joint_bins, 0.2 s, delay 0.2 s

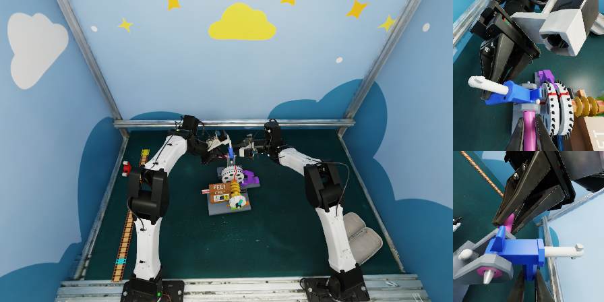R joints 23 140 105 13 -66 -73, 513 30 152, 7 99 -16, 62 8 78, 12. L joints -12 125 108 -46 48 58, 460 69 164, 10 -80 -59, -99 -13 1, 12. Camera -112 78 906, 63 -3 -78, -2 -100 2

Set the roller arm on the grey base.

128 128 128 129 128 128 0 130 129 131 118 128 127 85
